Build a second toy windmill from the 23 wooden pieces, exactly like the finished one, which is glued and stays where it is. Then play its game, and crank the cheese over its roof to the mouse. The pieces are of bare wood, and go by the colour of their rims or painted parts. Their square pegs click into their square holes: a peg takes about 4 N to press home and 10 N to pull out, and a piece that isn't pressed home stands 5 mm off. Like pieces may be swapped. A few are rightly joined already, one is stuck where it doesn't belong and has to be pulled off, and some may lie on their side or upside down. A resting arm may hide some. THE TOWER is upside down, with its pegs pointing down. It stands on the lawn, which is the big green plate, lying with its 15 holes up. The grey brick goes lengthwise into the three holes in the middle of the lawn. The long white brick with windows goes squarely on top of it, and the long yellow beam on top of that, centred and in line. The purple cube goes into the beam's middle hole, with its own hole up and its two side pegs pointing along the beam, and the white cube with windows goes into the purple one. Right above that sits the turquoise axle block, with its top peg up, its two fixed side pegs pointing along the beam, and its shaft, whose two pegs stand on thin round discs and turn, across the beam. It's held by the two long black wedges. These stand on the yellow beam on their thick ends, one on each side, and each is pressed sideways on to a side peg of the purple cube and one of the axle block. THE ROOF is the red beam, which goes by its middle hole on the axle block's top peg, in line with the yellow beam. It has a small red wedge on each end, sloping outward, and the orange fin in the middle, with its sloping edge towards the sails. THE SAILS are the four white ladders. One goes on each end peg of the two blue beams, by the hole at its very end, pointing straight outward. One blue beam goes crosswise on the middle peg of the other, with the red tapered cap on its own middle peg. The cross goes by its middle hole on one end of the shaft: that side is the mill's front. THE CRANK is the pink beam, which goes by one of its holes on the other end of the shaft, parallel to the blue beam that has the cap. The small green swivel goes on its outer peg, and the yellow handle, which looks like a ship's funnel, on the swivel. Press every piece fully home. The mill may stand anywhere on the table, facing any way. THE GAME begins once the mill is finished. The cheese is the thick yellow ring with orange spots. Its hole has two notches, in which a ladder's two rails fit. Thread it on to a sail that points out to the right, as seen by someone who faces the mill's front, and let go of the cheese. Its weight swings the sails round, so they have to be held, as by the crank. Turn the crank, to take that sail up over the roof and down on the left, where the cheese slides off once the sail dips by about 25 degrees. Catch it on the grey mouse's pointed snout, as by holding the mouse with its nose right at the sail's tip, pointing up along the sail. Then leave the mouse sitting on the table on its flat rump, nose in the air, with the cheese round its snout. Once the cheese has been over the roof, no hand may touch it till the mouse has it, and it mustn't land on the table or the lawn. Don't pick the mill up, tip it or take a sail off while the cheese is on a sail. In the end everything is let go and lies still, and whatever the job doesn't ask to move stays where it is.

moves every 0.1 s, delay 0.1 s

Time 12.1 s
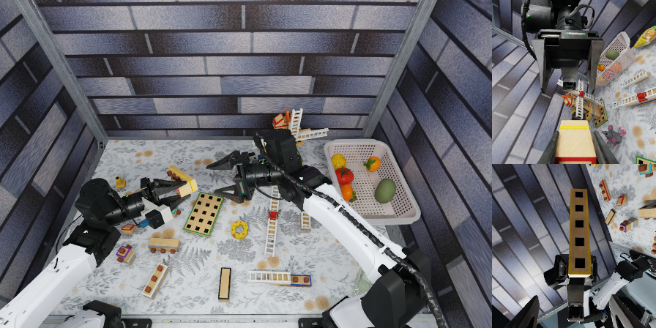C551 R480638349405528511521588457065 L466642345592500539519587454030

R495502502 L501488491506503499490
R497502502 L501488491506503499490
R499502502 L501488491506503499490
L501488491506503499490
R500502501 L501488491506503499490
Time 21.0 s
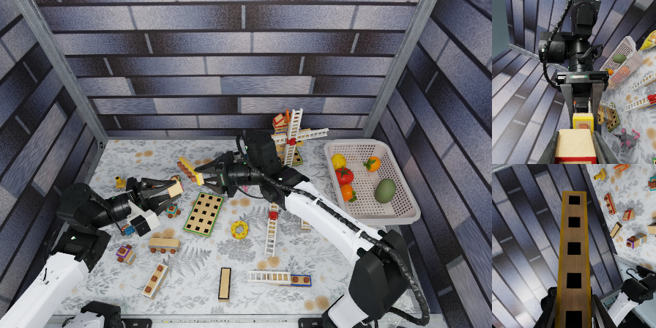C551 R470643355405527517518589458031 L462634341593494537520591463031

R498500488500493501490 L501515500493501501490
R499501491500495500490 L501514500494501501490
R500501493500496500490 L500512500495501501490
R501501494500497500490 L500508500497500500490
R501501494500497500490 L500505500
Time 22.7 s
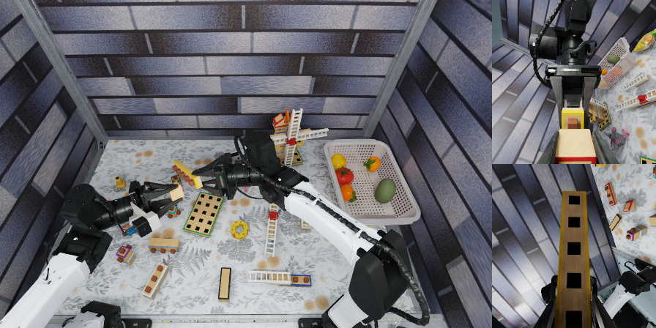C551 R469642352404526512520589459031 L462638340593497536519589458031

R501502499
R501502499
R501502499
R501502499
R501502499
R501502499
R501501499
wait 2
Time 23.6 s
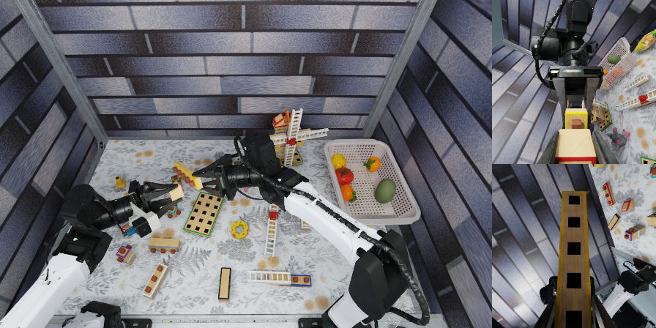C551 R469643352404527511520589459031 L462638340593496536520589458031

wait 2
R506499503 L495500496
R511499507 L490499493
R518501508502500498490 L483503493496497500490
R523503508504500495490 L480507494491494500490
R532506503507499489490 L468524503477485499490
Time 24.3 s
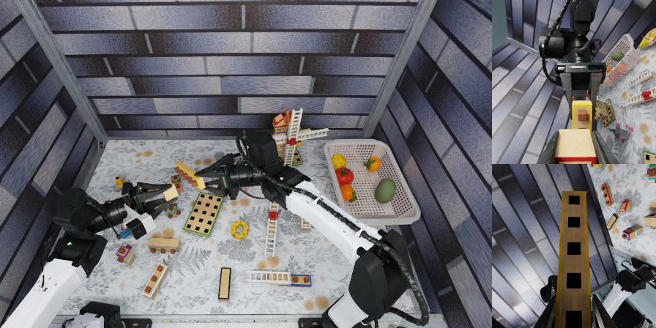C551 R472645354405529511522589459031 L457637339591495542523589460031

R538505496511498485490 L457538511466476497490
R549504490514497481490 L445554521457469495490
R556505487517496479490 L438564526452465494490
R568512485518496474490 L433570527451464493490
R576521483519497471490 L430573527450463493490
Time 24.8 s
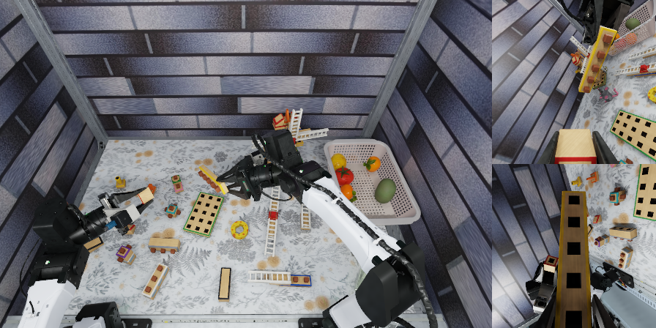C551 R490649351413547514542587473031 L434651347567515573547567442031

R584527481519497468490 L430569525453465493490
R588529478519496466490 L430562523457466494490
R590535476517495465490 L430558521459465495490
R590539475515494465490 L430556520460464496490
R590539474515494464490 L431551520460463497490
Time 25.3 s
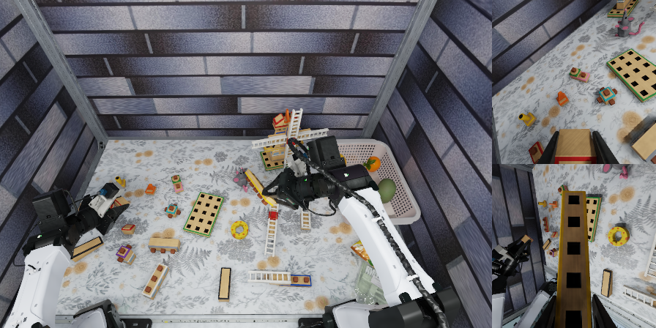C551 R523656346434569529571570494031 L406680358533558574580525445031

R589536474516493463490 L431547520460462498490
R584532475516492463490 L437543517460462498490
R580529477516492463490 L442541512461461498490
R569525481515492464490 L456534504464464498490
R561522484514492466490 L467528499467467497490
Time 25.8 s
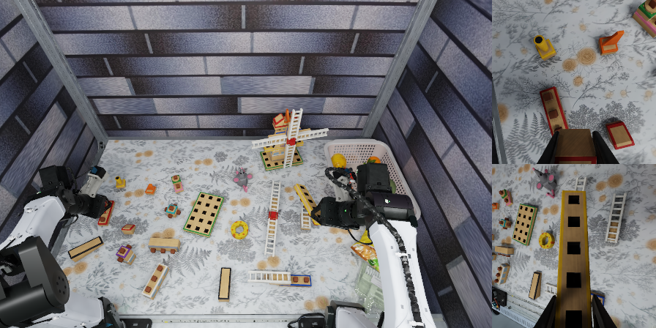C551 R555668337466582545593535507031 L382697368506588546598503481031

R545515490512493470490 L481522493474476498490
R535510496511494474490 L492519491481483498490
R523505501508496480490 L501517489487490498490
R516502502506498486490 L503515491492495498490
R512500503504500491490 L503510495495498498490
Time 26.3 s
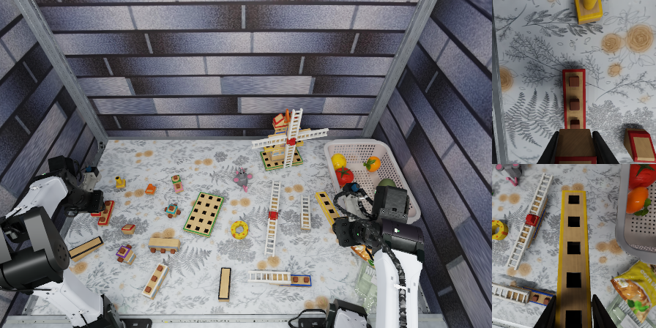C551 R566672334485582555598505519031 L376704367498596527600501504031

R509500503502502495490 L503508496496500498490
R508501502500502497490 L504508497496500498490
R507501502500503498490 L504508497496501498490
R506502501499503498490 L504508497496501498490
R506502501499503499490 L504507497497501498490
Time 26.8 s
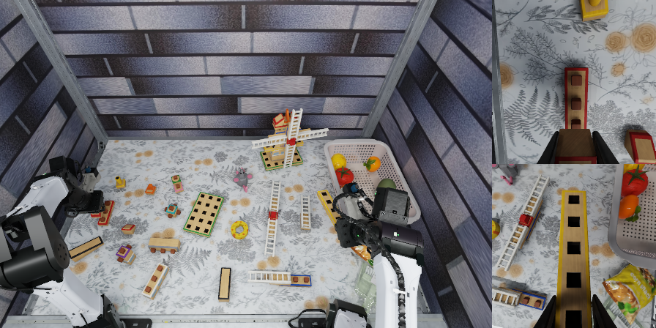C551 R567671335487582556598501520031 L376704366497596527600501505031

R505502500499503499490 L504506497497501498490
R505502500499503499490 L504506497497501498490
R505502500499503499490 L504506497497501498490
R505502500499503499490 L504506497497501498490
R505502501499503499490 L504506497497501498490
R505502501499503499490 L504506497497501498490
R505502500499503499490 L504505497497501498490
R505502500499503500490 L504503498
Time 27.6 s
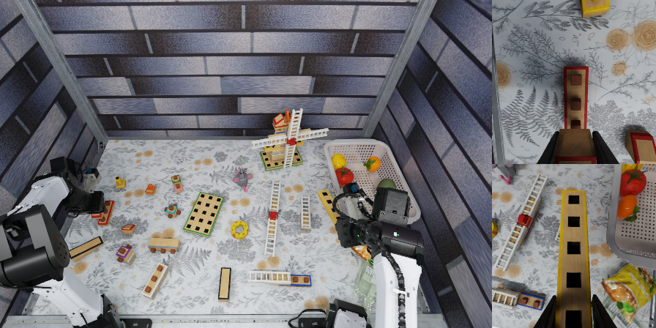C551 R567671335488582556598501520031 L376706366498597525600500505031

R505502500499503500490 L503500499
R505501500499503500490 L502499500
R504501500
R504501500499503500490
R504501500499503500490
R504501500499503500490 L501498501
R504502500499503500490 L501498501
R504502500499503500490 L501498501
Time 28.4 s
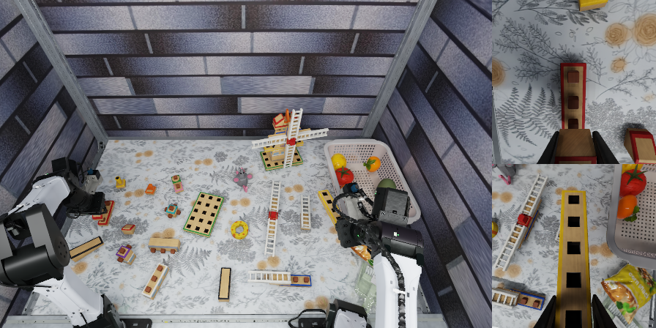C551 R567671335488582556598501520031 L377707365499597523600500505031

R504501500 L500498502
R504502500 L500498502
R504501500 L500498502
R504501500 L499500502502501500490
R504501500 L498501502503501500490
R504501500 L498504502
R504501500 L498507502
R503501500 L499507503
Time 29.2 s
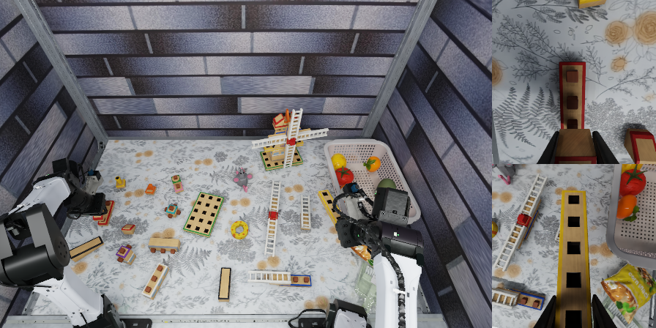C551 R568671335489582556598500519031 L377708365499597523600500505031

R502501501 L499508504
L498506504
L498504504
L498501503
L499500503
